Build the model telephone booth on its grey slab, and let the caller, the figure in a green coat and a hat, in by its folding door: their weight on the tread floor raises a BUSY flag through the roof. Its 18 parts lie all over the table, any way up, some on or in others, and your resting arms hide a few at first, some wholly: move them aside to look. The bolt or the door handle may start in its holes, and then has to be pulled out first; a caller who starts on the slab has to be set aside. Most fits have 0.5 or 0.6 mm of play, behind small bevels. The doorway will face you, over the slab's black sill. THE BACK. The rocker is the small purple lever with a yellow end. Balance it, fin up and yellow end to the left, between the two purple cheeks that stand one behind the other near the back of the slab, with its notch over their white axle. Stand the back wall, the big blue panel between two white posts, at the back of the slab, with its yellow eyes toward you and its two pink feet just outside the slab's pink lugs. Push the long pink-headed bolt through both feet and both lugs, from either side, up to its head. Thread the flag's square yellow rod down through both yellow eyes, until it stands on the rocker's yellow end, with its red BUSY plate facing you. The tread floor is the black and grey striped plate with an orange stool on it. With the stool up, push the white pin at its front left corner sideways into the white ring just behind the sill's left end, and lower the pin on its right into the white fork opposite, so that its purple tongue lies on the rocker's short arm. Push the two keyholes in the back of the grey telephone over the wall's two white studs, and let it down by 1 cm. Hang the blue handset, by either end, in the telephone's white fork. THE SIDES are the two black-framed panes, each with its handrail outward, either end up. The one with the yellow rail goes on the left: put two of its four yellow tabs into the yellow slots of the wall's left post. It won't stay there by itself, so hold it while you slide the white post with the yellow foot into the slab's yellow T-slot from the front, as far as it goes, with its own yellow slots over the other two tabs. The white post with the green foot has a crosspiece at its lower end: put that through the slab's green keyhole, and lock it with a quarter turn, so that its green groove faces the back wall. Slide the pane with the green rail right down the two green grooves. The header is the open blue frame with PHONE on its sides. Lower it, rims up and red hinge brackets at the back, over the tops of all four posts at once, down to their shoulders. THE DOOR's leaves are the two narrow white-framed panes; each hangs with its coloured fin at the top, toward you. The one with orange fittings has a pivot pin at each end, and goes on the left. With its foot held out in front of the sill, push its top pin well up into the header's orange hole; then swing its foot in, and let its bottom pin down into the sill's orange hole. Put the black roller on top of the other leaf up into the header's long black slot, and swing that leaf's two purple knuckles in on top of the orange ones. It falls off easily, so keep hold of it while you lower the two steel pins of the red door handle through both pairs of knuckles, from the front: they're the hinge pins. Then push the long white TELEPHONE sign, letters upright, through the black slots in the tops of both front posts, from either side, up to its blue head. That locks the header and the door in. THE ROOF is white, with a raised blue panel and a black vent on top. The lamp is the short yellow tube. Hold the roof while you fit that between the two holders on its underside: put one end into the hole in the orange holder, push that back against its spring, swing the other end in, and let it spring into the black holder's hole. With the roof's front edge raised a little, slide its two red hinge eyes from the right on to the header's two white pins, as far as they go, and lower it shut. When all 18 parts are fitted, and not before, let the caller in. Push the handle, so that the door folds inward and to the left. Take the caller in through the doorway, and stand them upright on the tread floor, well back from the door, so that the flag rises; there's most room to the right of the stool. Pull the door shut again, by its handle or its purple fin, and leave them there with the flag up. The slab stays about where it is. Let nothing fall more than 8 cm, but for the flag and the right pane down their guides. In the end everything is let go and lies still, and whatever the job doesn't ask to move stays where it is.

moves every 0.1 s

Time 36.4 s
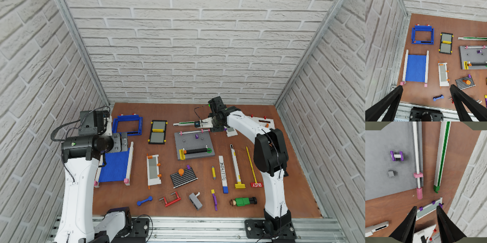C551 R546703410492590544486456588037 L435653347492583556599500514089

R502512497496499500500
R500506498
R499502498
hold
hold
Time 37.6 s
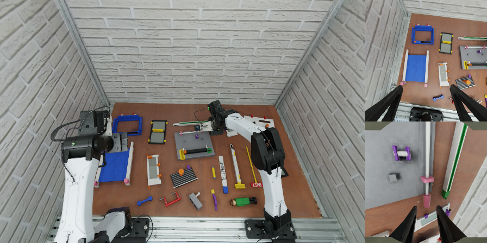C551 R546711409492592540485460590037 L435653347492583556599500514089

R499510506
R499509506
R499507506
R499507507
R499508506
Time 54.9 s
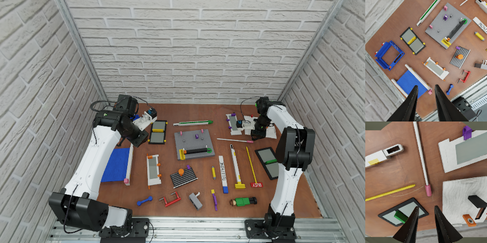C551 R602705393501600503531497595028 L462661359518592535573511433030

R506441484512526502500 L536512501495529502500
R506443482512527502500 L536512499495529502500
R506447480511527503500 L536512498495530502500
R504451478511527504500 L536512495495530501500
R504453477511527504500 L536513494495530501500
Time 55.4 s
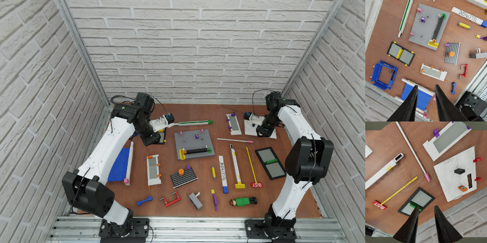C551 R604688386502599515558487580028 L475665360525594523545510411030

R504454476511527505500 L536514492495530501500
R504454476512527505500 L537514490495530501500
R504456475512527506500 L537514488495530500500
R504458474512527507500 L537515487495530500500
R503460473512527507500 L536515486494530499500
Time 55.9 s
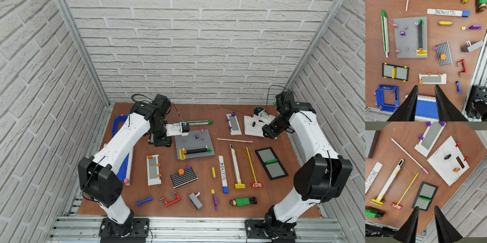C551 R605674377503596526580482557028 L489670359528595510511507401030

R503462472512526508500 L536516485494530499500
R502464472513526508500 L535516483494530499500
R502465471513526509500 L535517480494530499500
R501467472513526509500 L535517478494530498500
R501469472513526510500 L535517477493530498500
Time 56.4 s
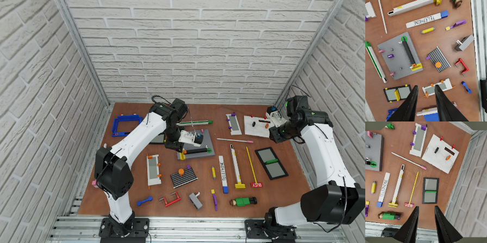C551 R605664365504593537595485528028 L503676355529596497476505403030

R501471471513525510500 L534518475493530498500
R501473470514525510500 L533518474493530498500
R501475471514523510500 L532519471492530498500
R501477473513521510500 L531518470492530498500
R502480477512518509500 L530519469492530497500
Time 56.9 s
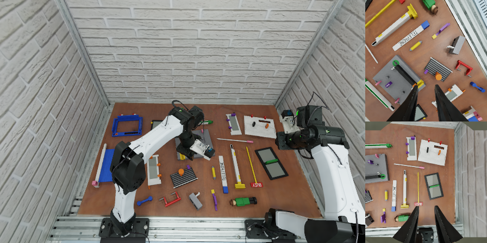C551 R605657353505588547600494500028 L517683349527595484443503418030

R501483480511515507500 L528520467491530497500
R500486484509511505500 L527520465491529497500
R500486487508507503500 L527520463490529498500
R501488493507504501500 L525520461490529498500
R501490496506503501500 L524521460490529497500
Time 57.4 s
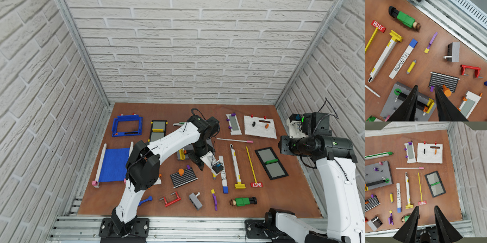C551 R605655348506586551599499490028 L530691339522593471417502444030

R501492499505502500500 L521521458489529498500
R501491500505502500500 L519521458489528498500
R501491500505502500500 L517520459489526498500
R501491500505501500500 L513520460489523499500
R501491500505501499500 L510517464489520500500
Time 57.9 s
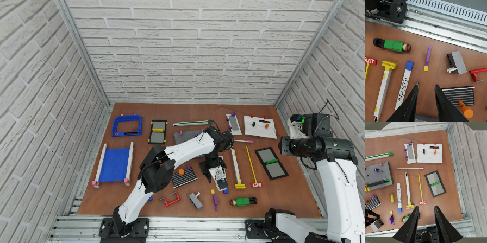C551 R605655347506585552599500489029 L539699327514591461404503473030

R501493501504501499500 L508516467490518500500
R502495502 L507518472491514500500
R501497503 L504519476492511500500
R501498502 L504519481493508500500
R501499502 L503518484493506500500
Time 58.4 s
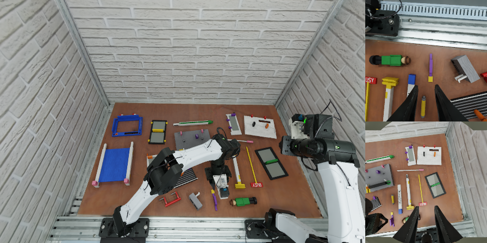C551 R605653347506583555599500488029 L544703321511590458401506487030

L498518485492504503500
L494519485492502505500
L491518485492501506500
L490518485492501506500
L490518485492500506500
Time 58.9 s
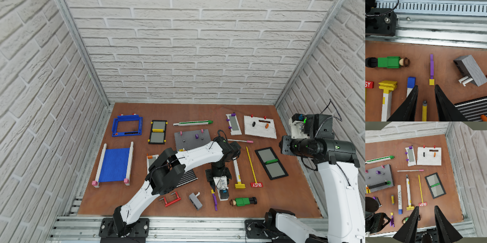C551 R605653347507583555599500488029 L544707320510590457401506489030

L490517485492500506500
L490515485492500506500
L491512486492500505500
L492510486492500505500
L492510486492500505500
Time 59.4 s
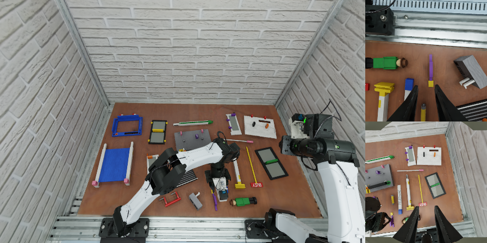C551 R605653348507583555599500488029 L544709320509589456401505489030

L492509486492500505500
L492509486492500505500
L492508488493500505500
L493504491495500504500
L495500494497500503500
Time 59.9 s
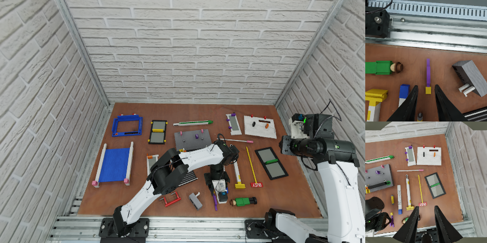C551 R605653348507583555599500488029 L543712317507587451401502489030

L497498497
L498498499
hold
hold
hold
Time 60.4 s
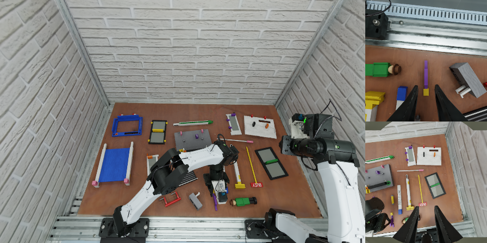C551 R605653348507583555599500488029 L542711316505586450401499489030

L501500502
L501500502
L501500502
L501500502
L501500502
L501500502
L501500502
L501500502
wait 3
L501508499
L501515497
L500516497
L498519496
L499518496
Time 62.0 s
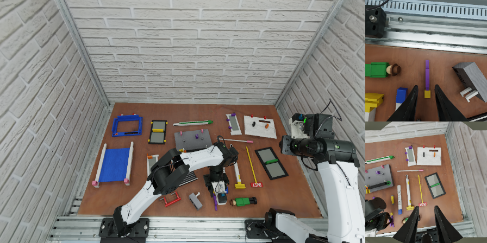C551 R605653348507583555599500488029 L542714316506587450401501489030

L498517496500500502500
L498517496
L498516496
L497514496
L497514497
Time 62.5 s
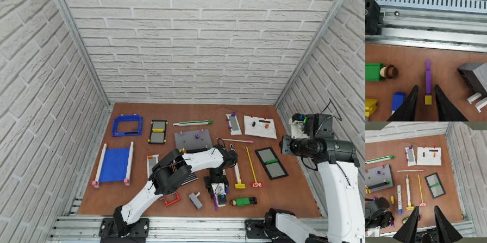C551 R605653348507583555599500488029 L543718316506587450401501490030

L497514497
L496514497
L496512497
L496509497
L496507497
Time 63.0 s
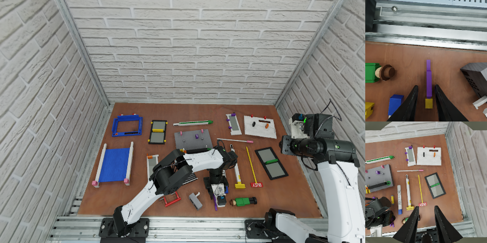C551 R605653348507583555599500488029 L543721316506587451401501490030

L496506497
L495506497
L495506496
L496505497499500502470
L498503498500500501470
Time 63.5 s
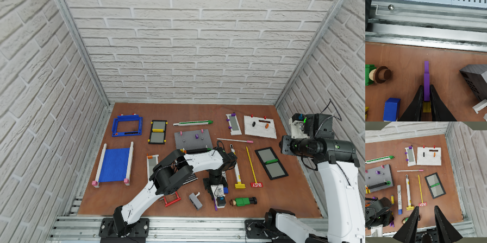C551 R605653348507583555599500488029 L542722315505586450401500489010

L499501500500500501489
L499501500500500500494
L499501500500500500494
L499501500500500500494
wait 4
L496493499499500502494
L494486497499500503494
L494480497499500503494
L495473498
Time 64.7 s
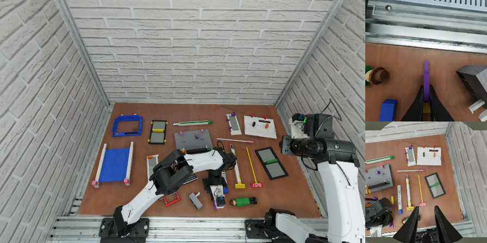C551 R605653348507583555599500488029 L540722314502586449401497489008

L501469503500498500494
L506465508502496498494
L506467512502493497494
L504470514503491498494
L503471518503487498494
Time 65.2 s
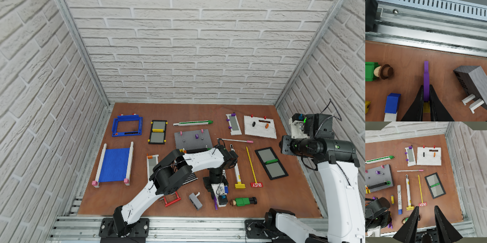C551 R605653348507583555599500488029 L541718316503586449401494484008

L504469524504484497494
L505467533505480496494
L506466539506477495494
R494499514504494501540 L506467540506476494494
R488498528507489501540 L506468540506477494494
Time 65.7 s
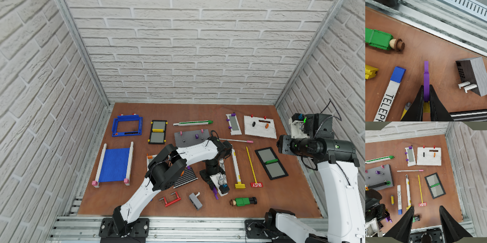C551 R605653349506583556599500489058 L540715326513588454409493460008

R486498535509486501540 L506470534505481494494
R481502541509483502520 L505473532505482495494
R477506543509481502511 L505473532505482495494
R473511545509479503500 L505472535505482494494
R469516544508478503500 L504471538506481493494
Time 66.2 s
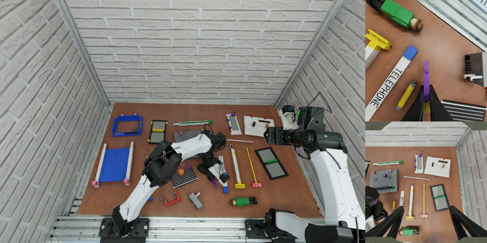C551 R601656363495579561600502506087 L539714336521589459420491441008

R468518542508478503500 L504470540506481493494
R466517541508478503500 L504469541507481493494
R465519539509478503500 L504468541506481493494
R464520537509477503500 L504467542507481492494
R466520532509478502500 L504467541507482492494
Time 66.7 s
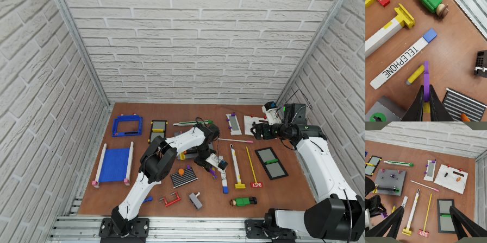C551 R591665377478575562596504528087 L537713348530589466436492424008

R464520530509478503500 L502468540507483492494
R463522528509478503500 L501467541507483492494
R464521525509479503500 L502467539507484492494
R462523522509478503500 L500466541507483492494
R461524520509477503500 L499466542507482492494
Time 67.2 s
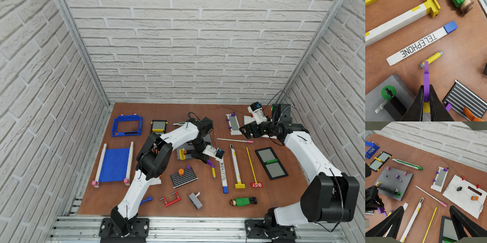C551 R581674387463571561587504549087 L534712358536589473453493412008

R463521517509479504500 L500467540507483492494
R462524514509478504500 L498466543507482492494
R460526511510478504500 L497465545507481492494
R462524508509479504500 L498466542508483492494
R462527504508479504500 L494468545507482492494
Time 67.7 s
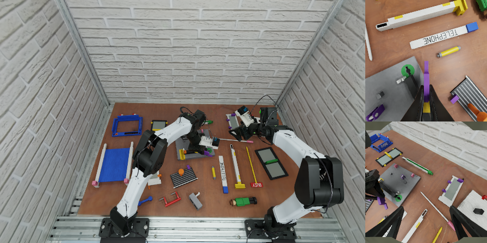C551 R571685393449566556575502566087 L530710370543589482473494404008

R462528502508479505500 L492469547507481492494
R467523499507482504500 L494469542507484492494
R466526496507482504500 L492471543507484492494
R466525494507482505500 L491473543507484493494
R465528492507481505500 L491475543507484493494
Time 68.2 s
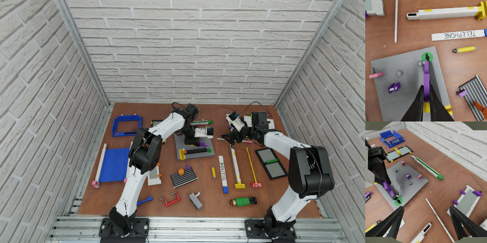C551 R561695394438561549562499579087 L524708381548587492493495400008

R466529489506481505500 L490477543507484493494
R469527487506481505500 L491482540506487494494
R470524486506482505500 L492484537506488495494
R474524484503485504500 L494487535506490495494
R478524482500488504500 L495490531506492495494
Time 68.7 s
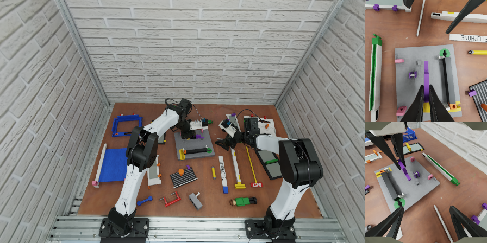C551 R553705392429557541548497588088 L519706391551586501509496400008

R483519483499491503500 L497490527506494496494
R488512486499493503500 L498490526506495496494
R490507488499495503500 L499489525507496496494
R490506489499495502500 L501491524508497496494
R491506489499495502500 L502492522508498496494
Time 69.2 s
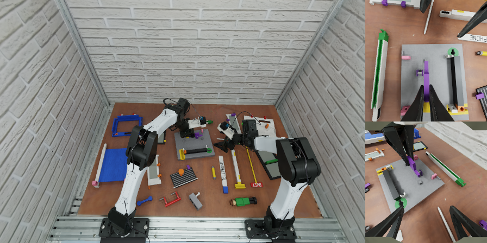C551 R552708391427556539546497589088 L518708394551586503513496401008

R491507488498495502500 L502494519507499496494
R491507488498495502500 L501497515506499497494
R492507490498496502500 L500499512505499497494
R495505493498497502500 L499501510504499498494
R498502497 L498500510503499498494
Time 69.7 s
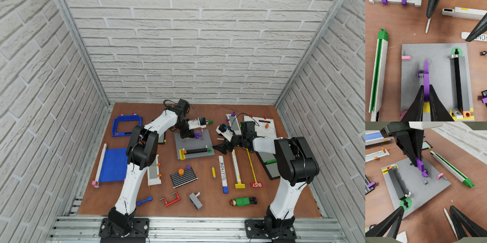C551 R550709388425556535542500591088 L518711395552585504513497401008

L499495512504499498494
L499494512504499498494
L500493512504499497494
L500492512504499497494
L500492512505499497494
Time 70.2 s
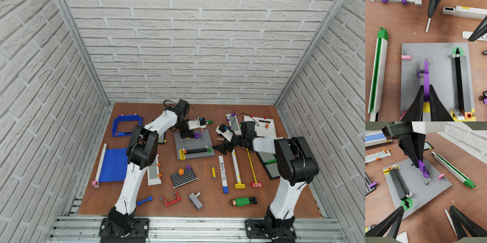C551 R550709388424555535542500591088 L518711396552585505514497401008

L500493510504499498494
L501493508503500498494
L502494504
L502495503
L502496501
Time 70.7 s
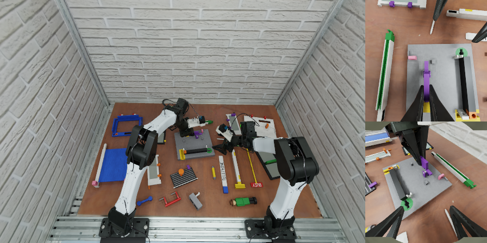C551 R550709388424555535542500591088 L518710398553585508515500401008

L501498500
L501498500
hold
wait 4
L500502498
L500503498499500502494
